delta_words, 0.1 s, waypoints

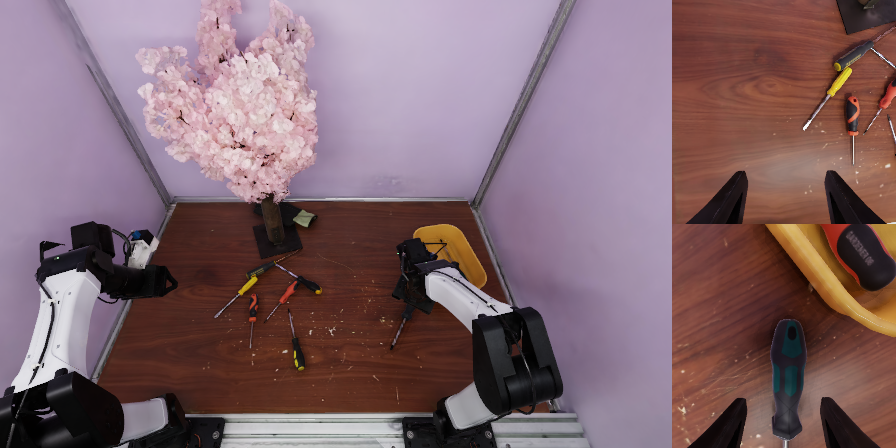R 211 803 438, 12 95 30, 87 4 -49, 52. L -417 669 398, 16 89 42, 98 -18 -1, 55. Camera 860, 0 75 66, 100 0 0

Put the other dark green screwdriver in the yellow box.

R right 6 down 32 away 10 tipnear 4 cw 1 open 1 L right 0 tipaway 0 open 1
